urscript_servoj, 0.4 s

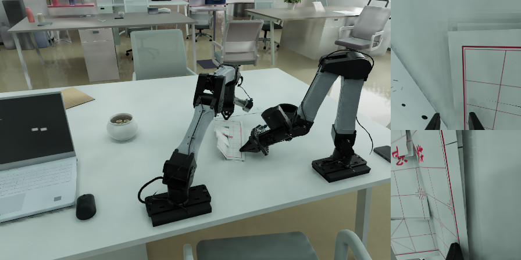R joints 57 98 20 41 -1 90, 192 -6 15, 42 67 -61, -33 -51 -79, 0. L joints -39 155 149 -72 -3 77, 437 -40 37, 19 -10 -98, -87 44 -21, 31. Camera -555 434 631, 81 -26 -53, -30 -95 1
servoj([0.9940, 1.7183, 0.3531, 0.7078, -0.0158, 1.5666]) # right
rq_move(255) # right
servoj([-0.6884, 2.7067, 2.5951, -1.2525, -0.0461, 1.3493]) # left
rq_move(173) # left

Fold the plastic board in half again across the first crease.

servoj([0.8790, 1.7329, 0.3805, 0.7326, -0.1169, 1.4971]) # right
servoj([-0.6921, 2.6578, 2.5189, -1.2224, -0.0505, 1.3551]) # left
rq_move(174) # left
